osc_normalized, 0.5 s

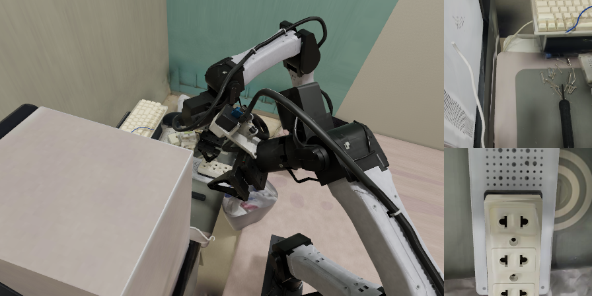R 270 13 132, 15 -6 -99, -8 -100 5, 82. L 189 217 315, 84 -2 -54, -2 -100 1, 92. Camera 99 542 722, 18 -66 -73, -96 -28 1

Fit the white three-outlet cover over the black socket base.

[-0.003, -0.008, -0.002, 0.008, -0.007, 0.000, -0.78, 0.000, 0.000, 0.000, 0.000, 0.000, 0.000, -1.00]
